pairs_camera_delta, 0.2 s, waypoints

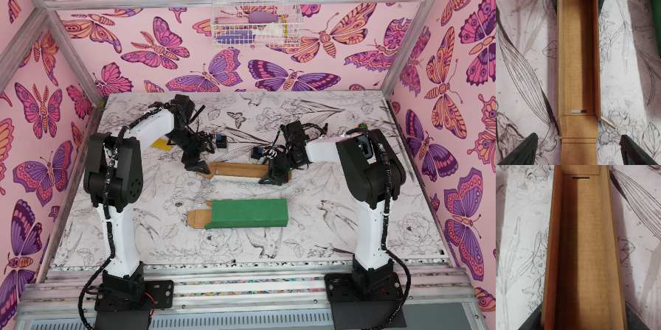R 48 31 1009, -67 34 66, 8 -84 53, 54. L -122 -12 966, 49 50 71, -10 84 -53, 75. Camera 877, 0 -54 -84

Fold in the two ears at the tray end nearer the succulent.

R: position x=-2 y=+3 z=+2 rotation rx=+0.1 ry=-0.7 rz=-0.7 grip=-4 | L: position x=+2 y=-1 z=+2 rotation rx=+0.2 ry=+0.0 rz=-0.5 grip=+1
